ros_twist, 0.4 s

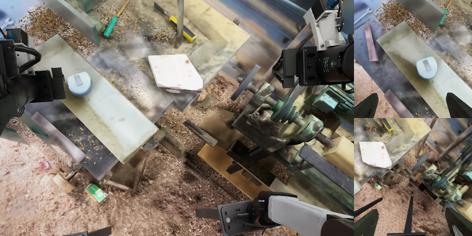R 276 -329 308, 45 1 -89, -3 -100 -2, 92. L 394 220 180, 64 -6 -77, -7 -100 2, 92. Camera 57 1 729, 33 -14 -93, -17 -98 9

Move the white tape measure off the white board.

right_twist: {linear: {x: 0.000, y: 0.000, z: 0.000}, angular: {x: 0.00, y: 0.00, z: 0.00}}
right_gripper: {position: 0.092}
left_twist: {linear: {x: 0.072, y: -0.065, z: -0.090}, angular: {x: 0.00, y: -0.15, z: -0.05}}
left_gripper: {position: 0.092}
